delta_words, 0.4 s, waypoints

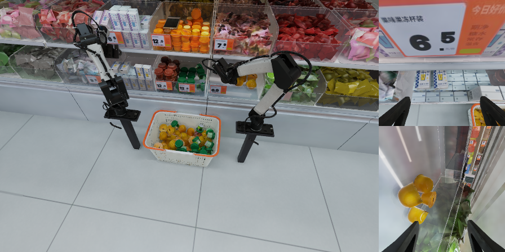R 277 642 932, 48 36 80, 10 -93 36, 68. L -437 512 945, 14 55 82, 99 -1 -17, 94. Camera 1198, -1 78 63, 100 1 0

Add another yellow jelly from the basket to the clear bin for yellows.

R left 45 up 27 near 103 tipnear 12 ccw 3 tipleft 19 open 1 L right 0 tipaway 0
